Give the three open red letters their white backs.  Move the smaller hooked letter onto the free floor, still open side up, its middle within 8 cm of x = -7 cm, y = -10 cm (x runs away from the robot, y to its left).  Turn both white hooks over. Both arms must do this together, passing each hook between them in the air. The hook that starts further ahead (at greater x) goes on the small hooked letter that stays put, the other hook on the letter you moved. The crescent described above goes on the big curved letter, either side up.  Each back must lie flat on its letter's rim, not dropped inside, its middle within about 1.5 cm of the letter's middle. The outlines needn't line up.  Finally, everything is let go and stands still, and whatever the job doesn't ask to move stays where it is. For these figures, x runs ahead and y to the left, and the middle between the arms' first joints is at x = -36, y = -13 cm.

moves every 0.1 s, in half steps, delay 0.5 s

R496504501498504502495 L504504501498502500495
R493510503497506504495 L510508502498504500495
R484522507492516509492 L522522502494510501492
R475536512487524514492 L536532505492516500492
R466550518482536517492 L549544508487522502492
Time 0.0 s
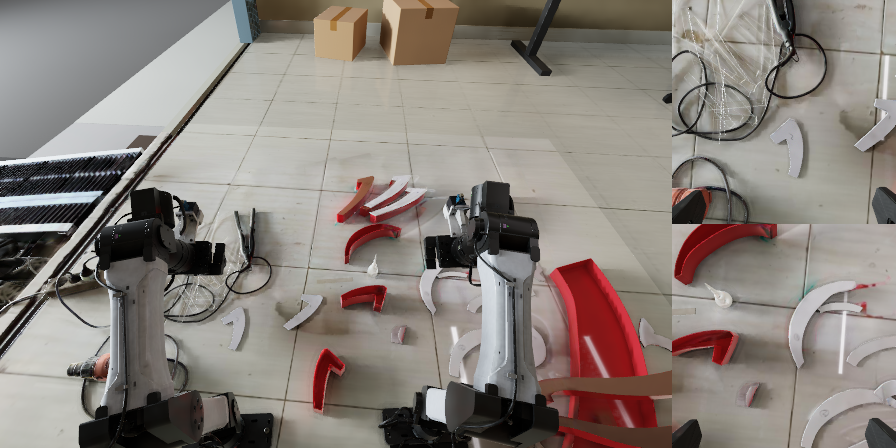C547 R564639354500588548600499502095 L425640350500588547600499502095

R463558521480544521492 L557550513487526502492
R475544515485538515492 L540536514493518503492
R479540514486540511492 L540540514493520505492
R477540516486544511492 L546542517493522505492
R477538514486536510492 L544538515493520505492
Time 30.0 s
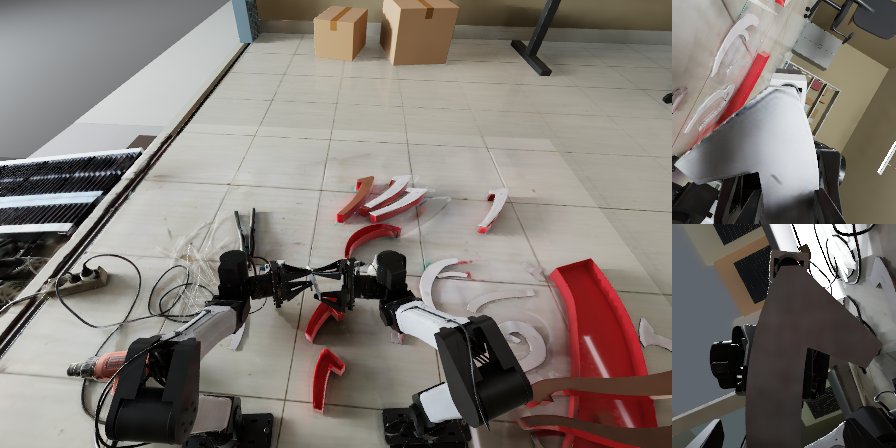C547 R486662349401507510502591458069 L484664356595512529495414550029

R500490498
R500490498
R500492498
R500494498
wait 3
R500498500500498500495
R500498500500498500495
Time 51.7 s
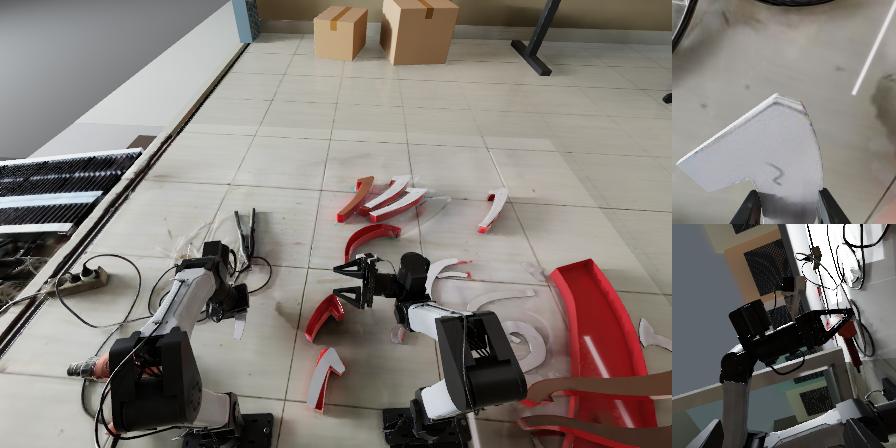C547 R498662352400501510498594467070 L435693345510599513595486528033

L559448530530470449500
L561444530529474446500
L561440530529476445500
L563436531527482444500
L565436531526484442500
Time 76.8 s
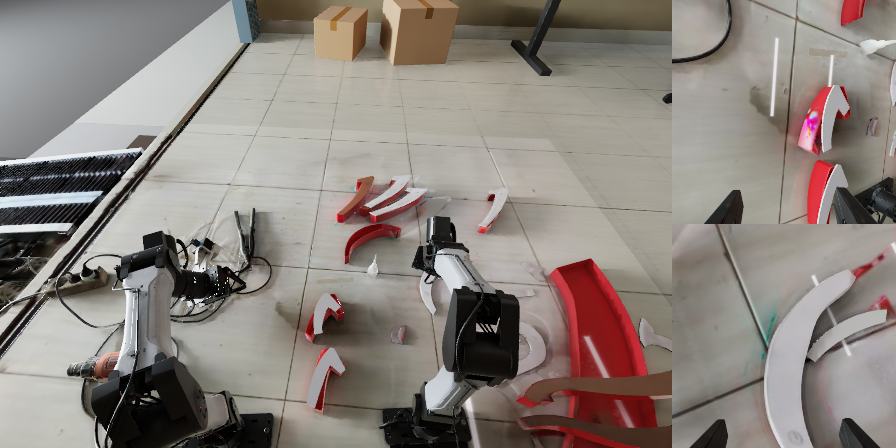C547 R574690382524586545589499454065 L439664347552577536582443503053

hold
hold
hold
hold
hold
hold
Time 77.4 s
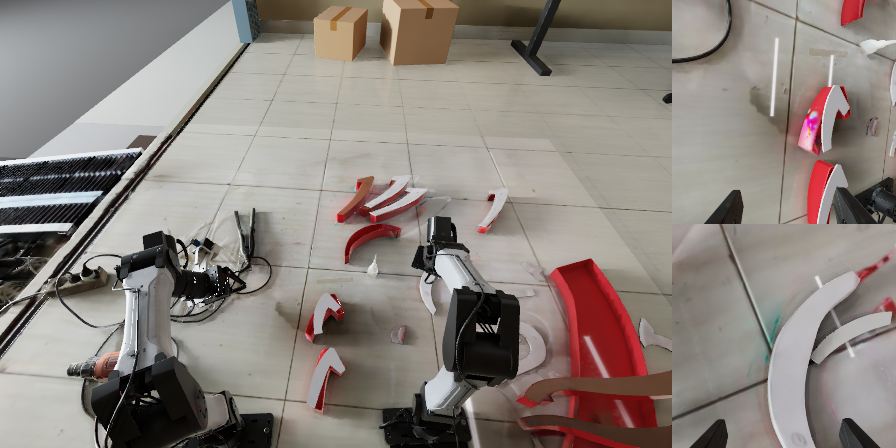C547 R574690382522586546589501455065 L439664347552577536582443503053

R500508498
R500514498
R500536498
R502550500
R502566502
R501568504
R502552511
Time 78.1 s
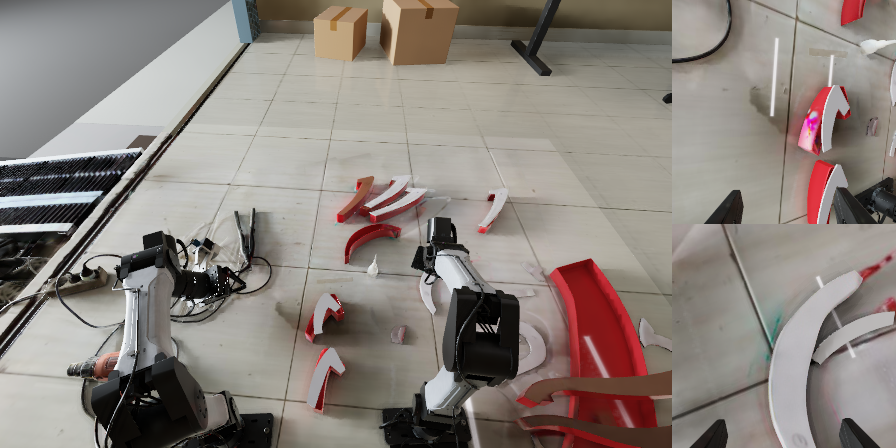C547 R574691382522586546589501455065 L439664347552577536582443503053

R501538515507500497500
R503528517509500498500
R502526513506500499500
R502524509
R500516508
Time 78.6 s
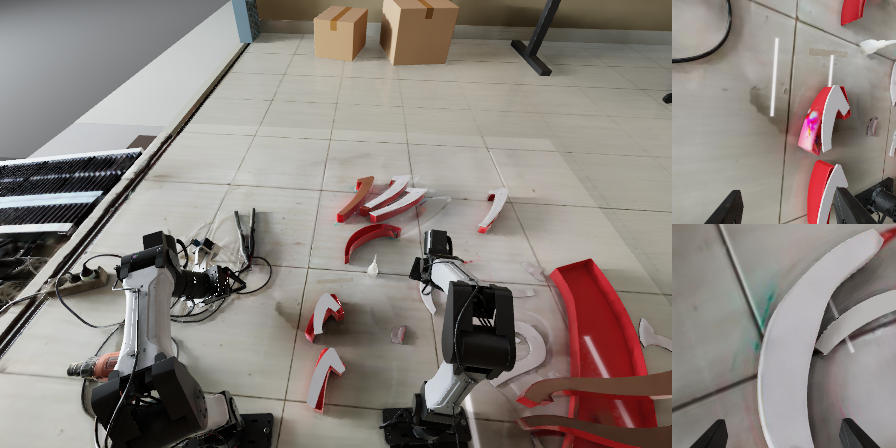C547 R574703380522587544589500455065 L439664347552577536582443503053

R501514506
R501516504
R500520502
R500520500
R500518502
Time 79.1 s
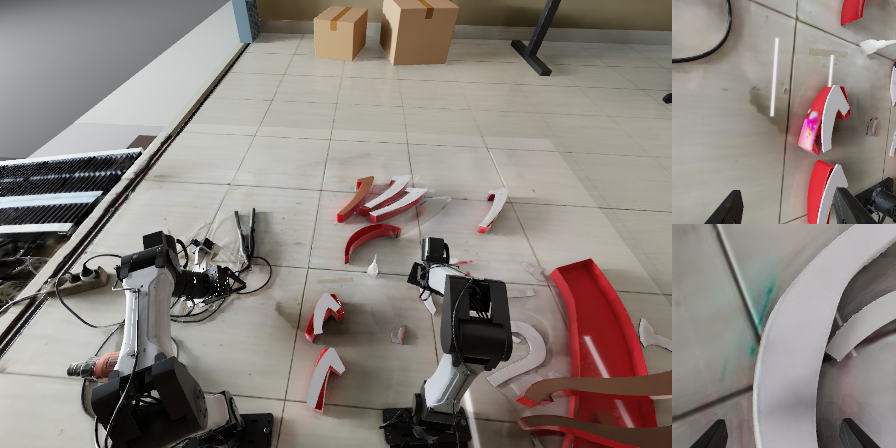C547 R574709381522586546589501455065 L439664347552577536582443503053

R500514502
R500514500
R498512498
R499512496
R499512496
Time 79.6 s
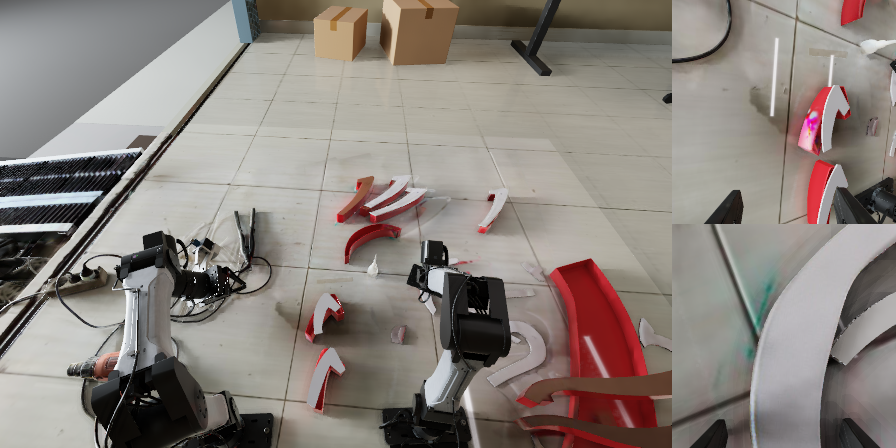C547 R574711381522586547589501455065 L439664347552577536582443503053

R499514494
R499514496
R499512494
R499512494
R499514494
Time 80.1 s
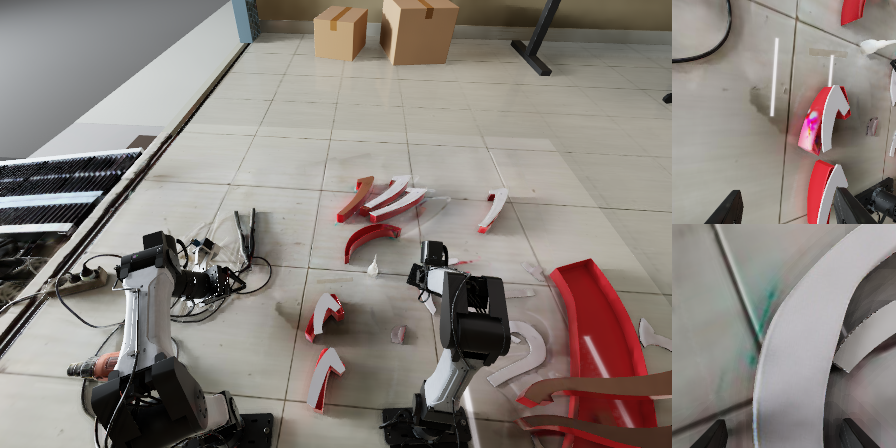C547 R574711382522585548589502455065 L439664347552577536582443503053

R499512494
R499512494
R499514494
R499512494
R499514494494500499495
R499514494494500499495
R499512494494500499492
R500512492494500499492
R500512492494500499492
R500514492494500499492
R500514492494500499492
R500512492494500499492
R500512492494502499492
R500514490494502499492
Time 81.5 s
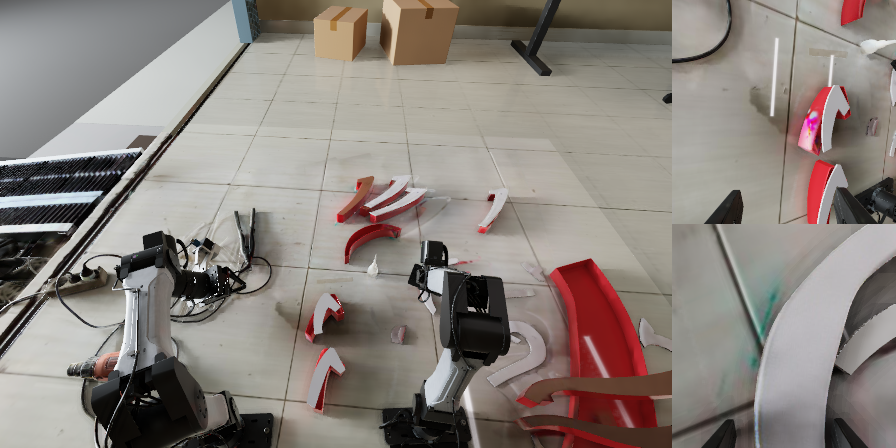C547 R574711383522585549590502456055 L439664347552577536582443503053

R500514490494502499492
R500514490494502499492
R500514490494502499495
R500512490494502499495
R500512490494502499506
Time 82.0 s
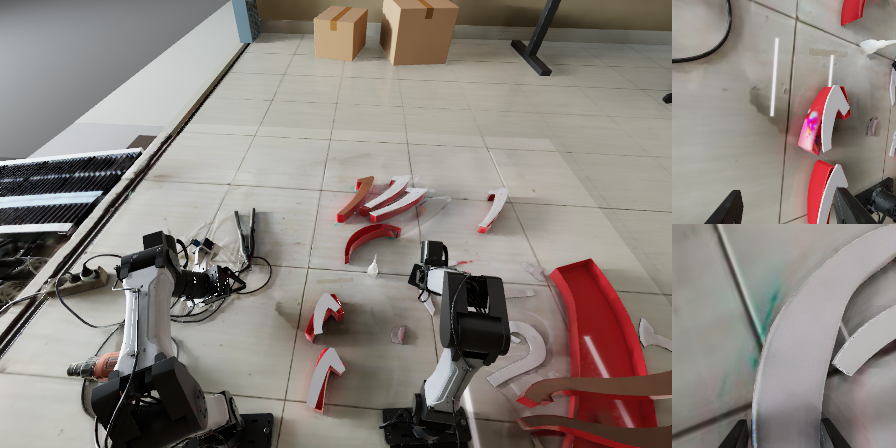C547 R574711383522584549590502456041 L439664347552577536582443503053

R502512490494502499500
R502512490494502499500
R502512490494502499500
R500512490494502499500
R500512492494502499500
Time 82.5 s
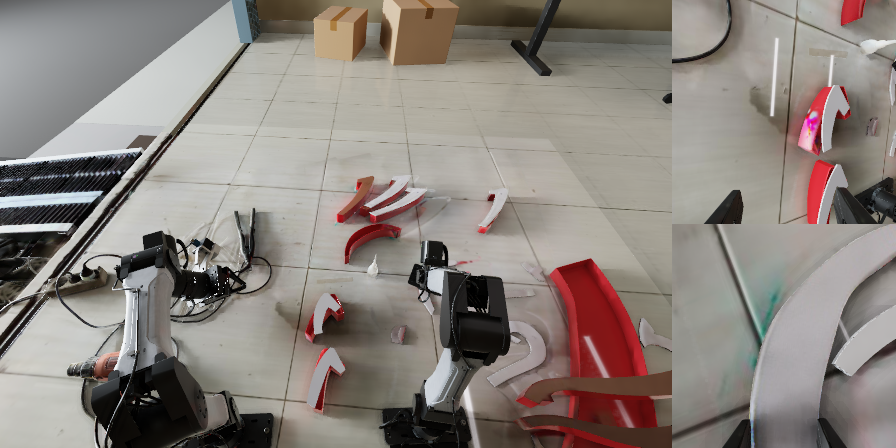C547 R574711383522584549590502456038 L439664347552577536582443503053

R500512490494502499500
R502512490494502499500
R502512490494502499500
R502512490494502499500
R502512490494502499500
R502512490494502499500
R502512490494502499500
R502504492494502499500
R502496492494500499500
R503468494494500501500
R503442496494500501500
R498400502
R492364509
R481332527510500502500
R482358531514500501500
R470364531512500502500
R449374533507502503500
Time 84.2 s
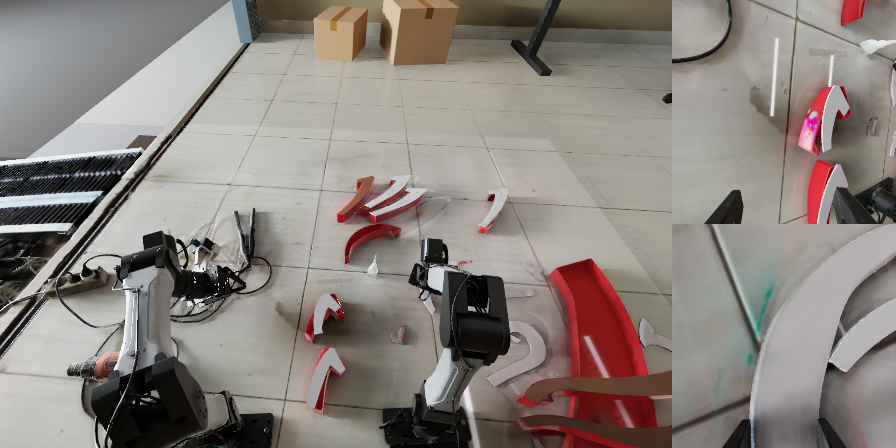C547 R574710381523587544589500455038 L439664347552577536582443503053

R433356550509504504500
R420360568511506504500
R416384565507510505500
R425420553503512507500
R432438544503514507500
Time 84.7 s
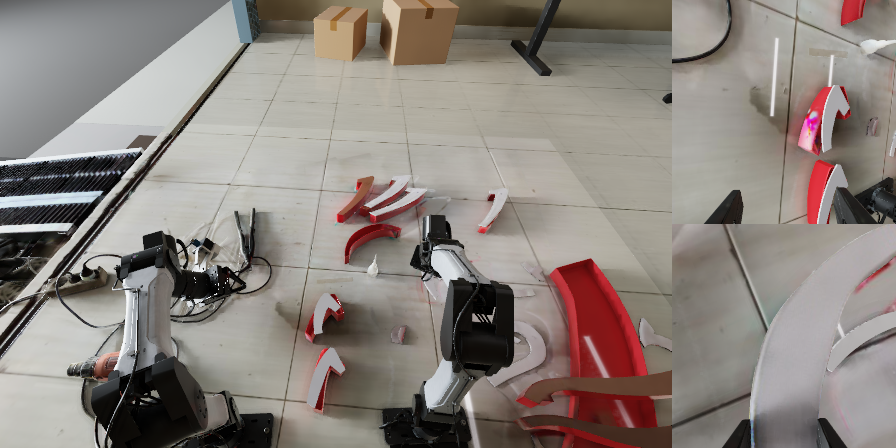C547 R572691385523588542589499454038 L439664347552577536582443503053

R447448531503514505500
R446456536507514503500
R441462544509514504500
R445466542511512504500
R445478544513512505500
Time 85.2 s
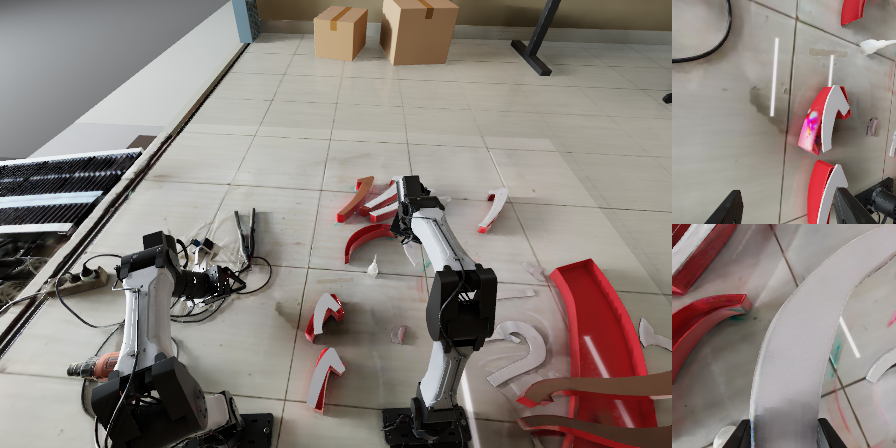C547 R556672400522587545588501453038 L439664347552577536582443503053

R445488544513514505500
R448488547515514505500
R443500550515514505500
R447510545515514505500
R446514549515514505500
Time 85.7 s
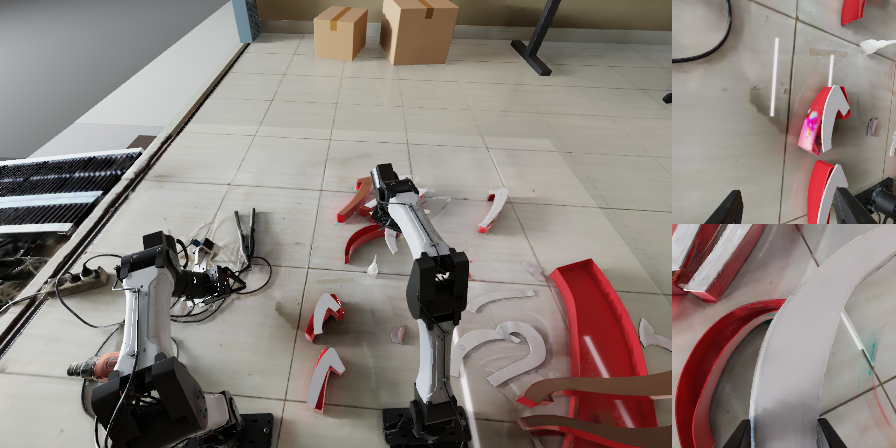C547 R544672408525587542585501448038 L439664347552577536582443503053

R463496536515512505500
R465500536516510503500
R467506532516510503500
R464512540516510503500
R469504535515508505500
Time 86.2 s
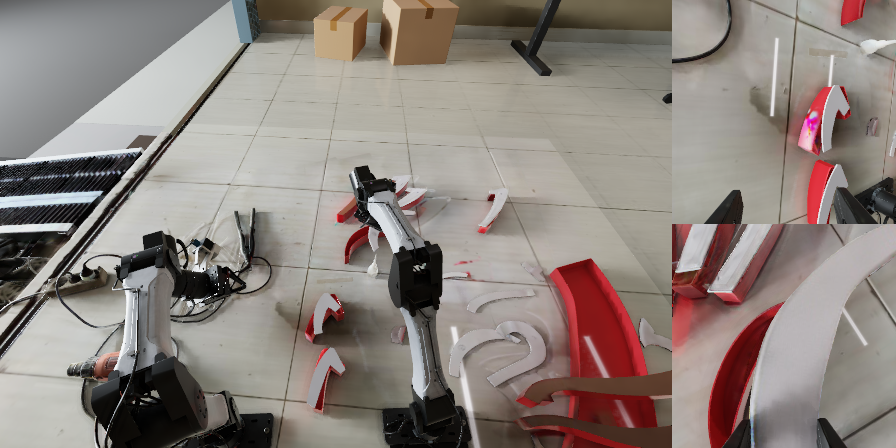C547 R534680416527587541581502442038 L439664347552577536582443503053

R474502530513506505500
R481494523513504505500
R483488525515504505500
R481490525513502505500
R481488523513502505500
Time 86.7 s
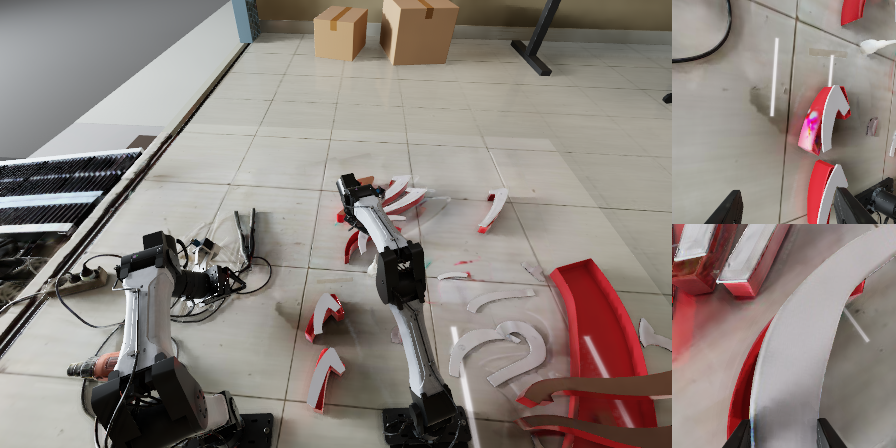C547 R528690421530586540578502437038 L439664347552577536582443503053

R484488521511500504500
R486480520513500505500
R486476520513500505500
R488482518513500505500
R489484514512500502500
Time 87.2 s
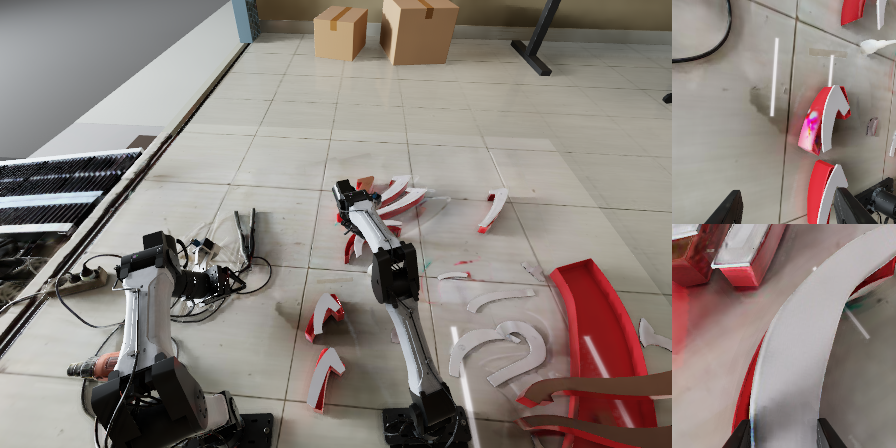C547 R526697422531587538576501435038 L439664347552577536582443503053

R489486514510500502500
R486484510507498505500
R488482508507498505500
R488482508507498505500
R486482508507498505500
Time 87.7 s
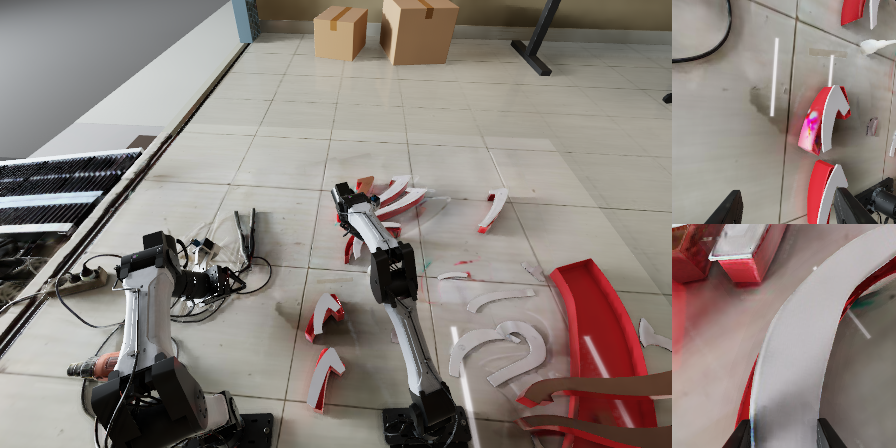C547 R525700423532586539576501435038 L439664347552577536582443503053

R486482508507498507500
R486484508507498507500
R486484508507498507500
R486482508507498507500
R487484506505498507500
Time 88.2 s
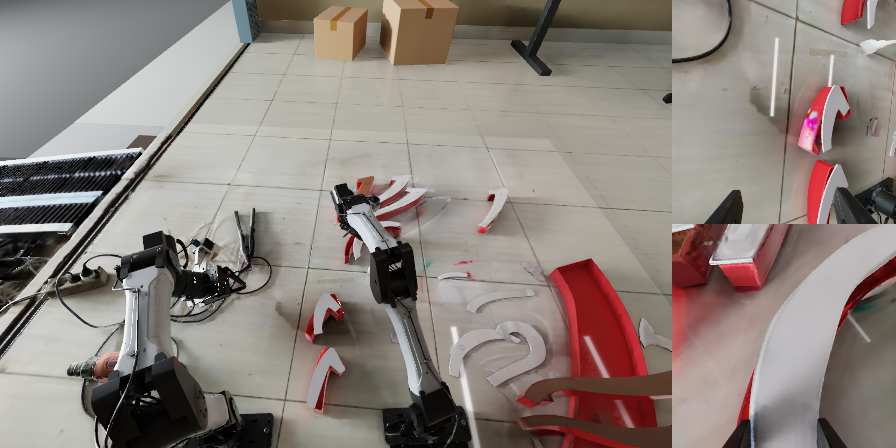C547 R526700424533585540576501435038 L439664347552577536582443503053

R487482506505498507500
R487482506505498507500
R487482506505498507500
R487482506505498507500
R487482506505498507500
R482478511509498508500
R475474513510498510500
R477474514510498510500
R479474512509496508500
R484480509507498505500
R489486506505498505500
R491488504504498503500
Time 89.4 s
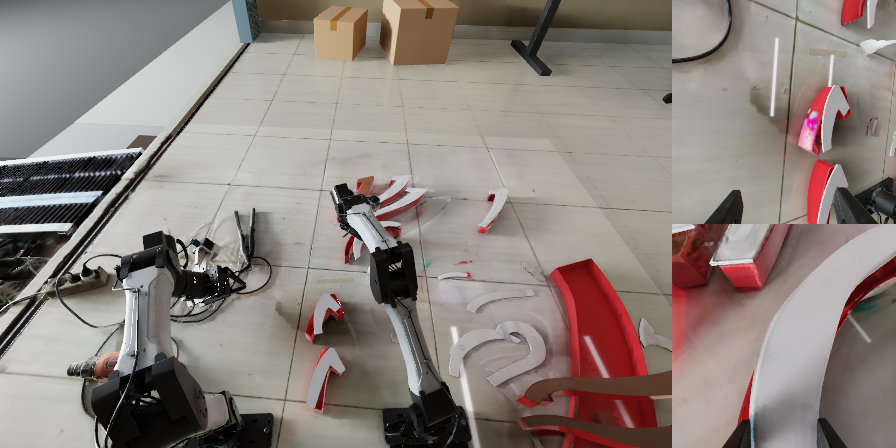C547 R525700424533585541576502435039 L439664347552577536582443503053

R491488504
R491488504
R491488504
R491488504
R491488504
R491488504
R491488504
R491488504
R491488504
R491488504
R491488504
R491488504
R493488505
R489484506
R486480508505498505500
R488480508506498503500
R495490503
R504492503
R506496501500502498500
R506496501
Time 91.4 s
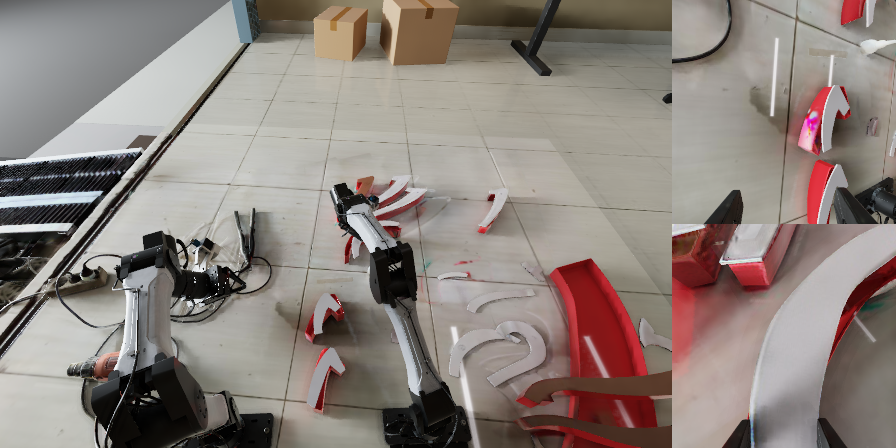C547 R524700425531585542576504435039 L439664347552577536582443503053

R506494501
R506494503
R506496503
R506496503
R506500503
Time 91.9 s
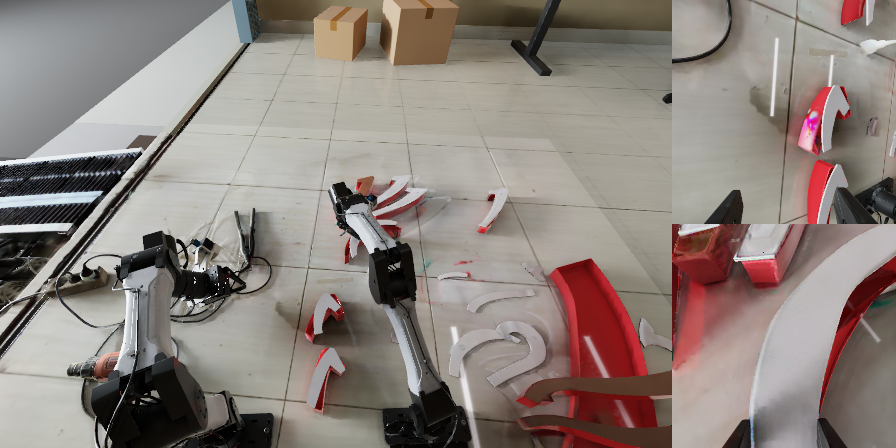C547 R522699425530586542577505436039 L439664347552577536582443503053

R506498503
R506498503
R506498503
R506498503
R506498503
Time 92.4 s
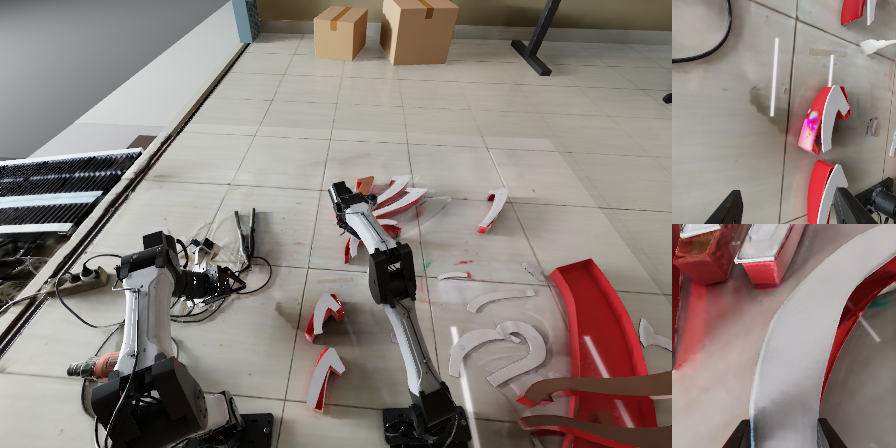C547 R522699425530586542576505436039 L439664347552577536582443503053

R506498503
R506500503
R506500503
R506500503502500498514
R506500503502500498512
R506500503502500498508
R506498501
R506496501
R506492501
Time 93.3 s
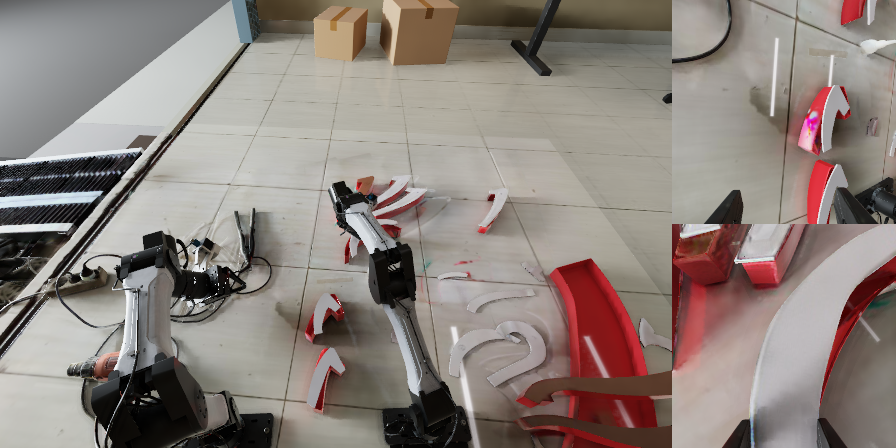C547 R522699425530586542576505436040 L439664347552577536582443503053

R506476503
R506466503
R507438495
R508412489
R511386474506502499500
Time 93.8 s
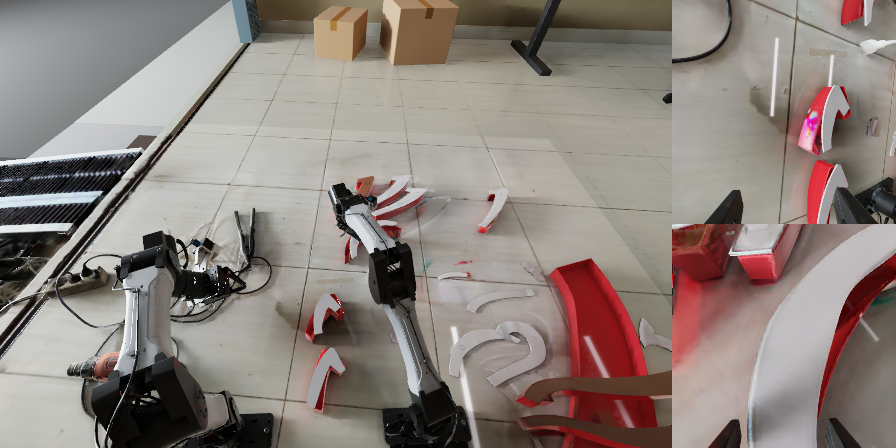C547 R523701425530586542576505436050 L439664347552577536582443503053

R514370460
R518366450506500499500
R516360450510500500500
R514380458510500500500
R513410466508502500500
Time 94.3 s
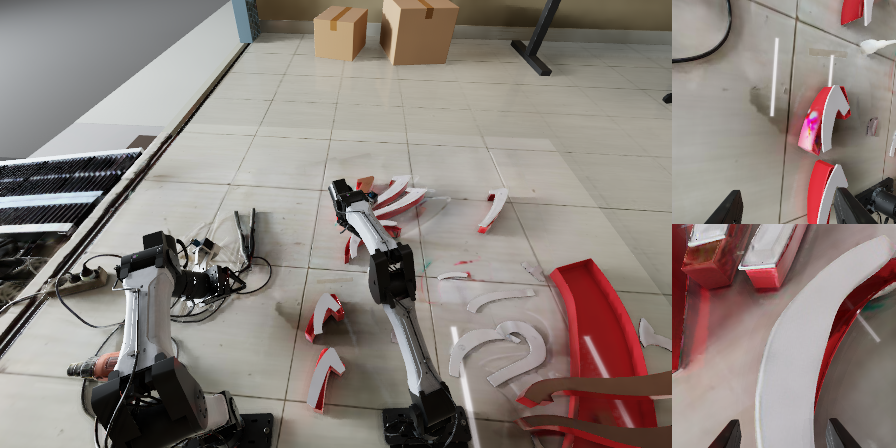C547 R523695425529585543576506436050 L439664347552577536582443503053

R510452478
R509474483
R508476489
R508474491
R508474491
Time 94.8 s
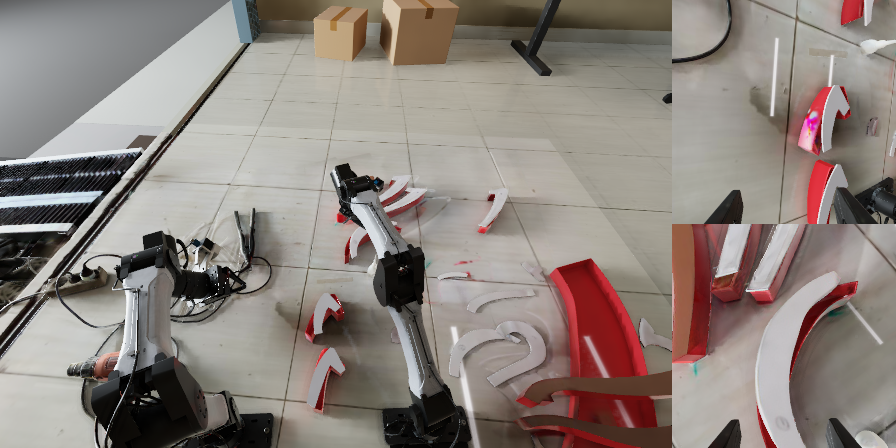C547 R524676418528584546577509436050 L439664347552577536582443503053

R508474491
R507474493
R507474493
R507474493
R507474493
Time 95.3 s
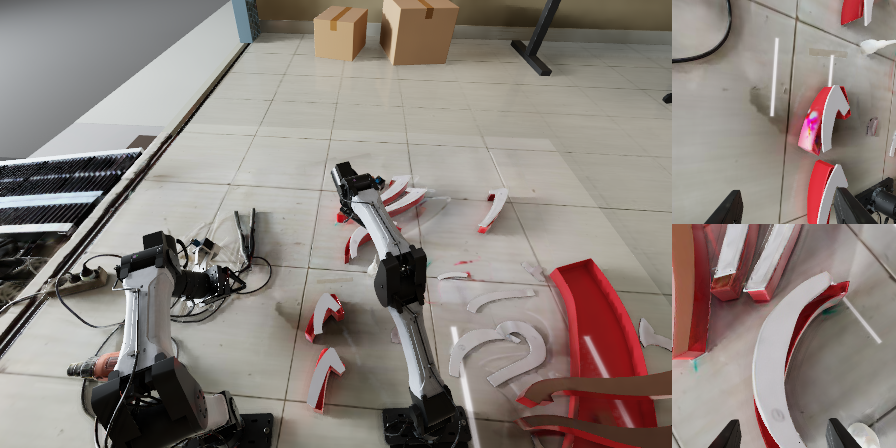C547 R524674417528585545576508436050 L439664347552577536582443503053

R507474493
R507474493
R507474493
R507474493
R507474493
R505476493
R503482494
R502492498
hold
R500506500
R500504500
R500504502
R500506502
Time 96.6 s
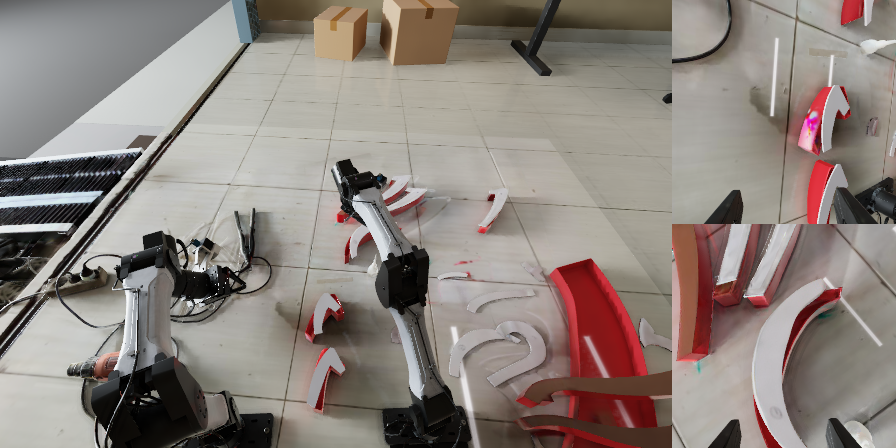C547 R525671416529584547576509436050 L439664347552577536582443503053

R500506502
R500504502
R500504502
R500504502
R500504502
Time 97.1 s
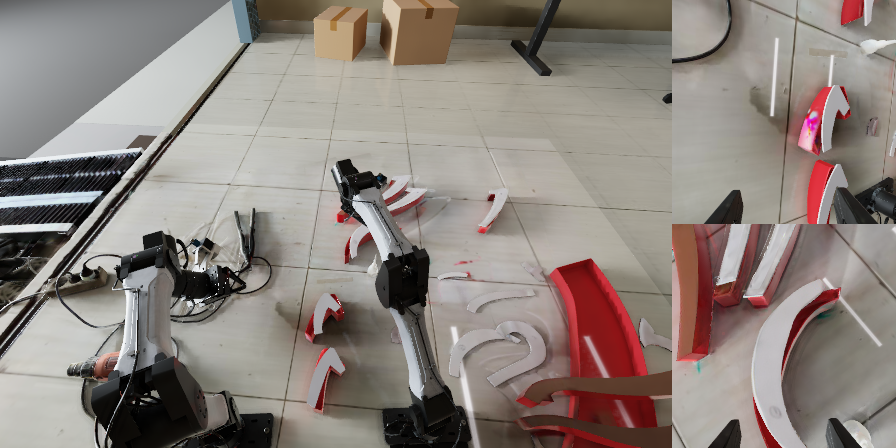C547 R525670416529584546576509436050 L439664347552577536582443503053

R500504502
R500504502
R500504502
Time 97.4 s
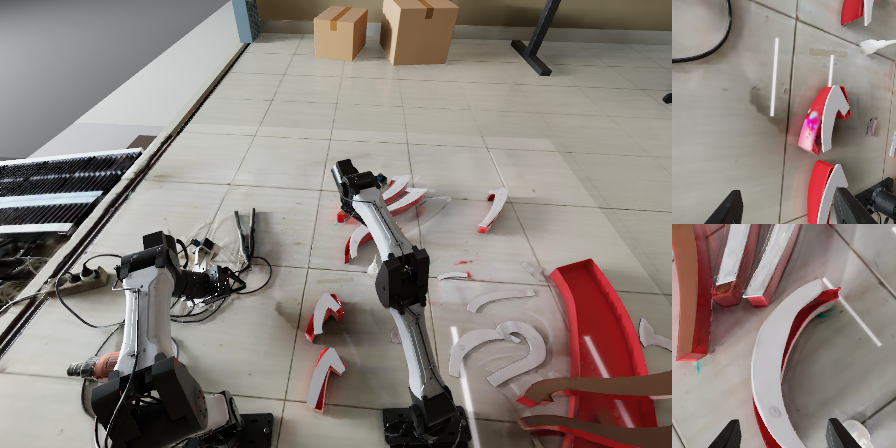C547 R525670416529584546576509436050 L439664347552577536582443503053

done
